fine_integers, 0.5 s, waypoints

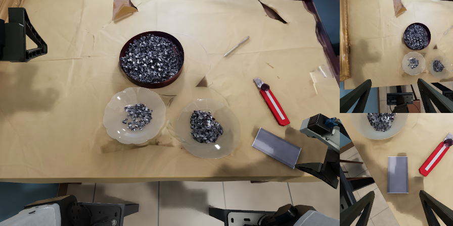R 181 -318 71, 24 46 -85, 88 -48 -1, 92. L 271 266 309, 46 -2 -89, -1 -100 2, 92. Camera 59 1 549, 40 3 -92, 4 -100 -2
18053,-31808,7075,-23936,-14124,-6629,9220,27058,26627,30911,30278,-51,7458,9220

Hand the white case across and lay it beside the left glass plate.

18179,-31860,1299,-23932,-14049,-6823,9220,27059,26628,30915,30278,-51,7461,9220
